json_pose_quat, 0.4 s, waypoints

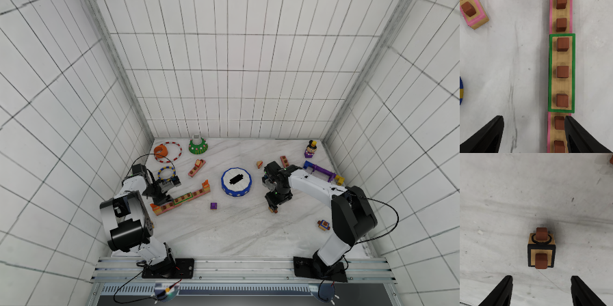R 259 -157 70, 0 1 -100, 49 -87 -1, 55. L 302 354 72, 31 -35 -88, -87 -47 -12, 56. Camera -129 61 893, 65 0 -76, 0 -100 0
{"right": {"position": [0.259, -0.157, 0.070], "rotation": [0.004, -0.968, -0.252, 0.001], "gripper": 0.055}, "left": {"position": [0.302, 0.354, 0.072], "rotation": [0.071, 0.826, -0.509, 0.232], "gripper": 0.056}}

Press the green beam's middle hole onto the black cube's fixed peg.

{"right": {"rotation": [0.002, -0.969, -0.247, 0.004]}, "left": {"rotation": [0.070, 0.826, -0.509, 0.232], "gripper": 0.055}}
